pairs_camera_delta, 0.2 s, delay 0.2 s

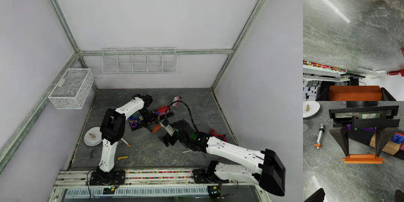R 81 195 759, -61 4 79, 63 -59 51, 92. L 17 181 840, 46 80 38, 64 -59 48, 65. Camera 871, 1 -64 -77

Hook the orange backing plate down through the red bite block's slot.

R: position x=+0 y=+0 z=+0 grip=+1 | L: position x=+9 y=+15 z=-7 rotation rx=-2.5 ry=+0.2 rz=-1.7 grip=-11
